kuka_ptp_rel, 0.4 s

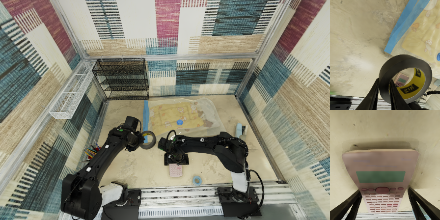R joints 61 115 77 -53 1 61, 173 6 15, -2 -3 -100, 0 -100 3, 93. L joints -16 70 53 -53 5 -52, 253 215 131, 30 -18 -94, 53 -78 32, 21. Camera -122 65 874, 64 0 -77, -3 -100 -2

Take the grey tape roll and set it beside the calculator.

R: PTP_REL {A1 -2.13, A2 -4.25, A3 4.26, A4 -7.04, A5 -1.00, A6 -5.25}
R: GRIP(93.2)
L: PTP_REL {A1 0.00, A2 0.00, A3 0.00, A4 0.00, A5 -0.07, A6 -0.02}
L: GRIP(15.8)
